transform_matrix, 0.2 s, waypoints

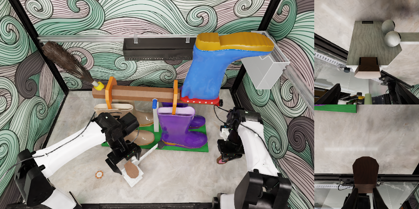R 184 -339 156, -14 3 -99, -1 -100 -3, 22. L 155 70 166, -24 -22 -94, 67 -74 0, 84. Camera -127 -56 888, 64 1 -77, 0 -100 -1
right matrix: 0.990 -0.011 -0.142 0.184 -0.007 -1.000 0.028 -0.339 -0.142 -0.027 -0.990 0.156; gripper: 0.022
left matrix: 0.700 0.672 -0.243 0.155 0.635 -0.741 -0.221 0.070 -0.328 0.000 -0.945 0.166; gripper: 0.084

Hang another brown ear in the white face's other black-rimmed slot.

right matrix: 0.998 -0.010 -0.063 0.202 -0.009 -1.000 0.009 -0.343 -0.063 -0.008 -0.998 0.155; gripper: 0.017
left matrix: 0.699 0.672 -0.242 0.155 0.635 -0.740 -0.221 0.070 -0.328 0.001 -0.945 0.166; gripper: 0.085
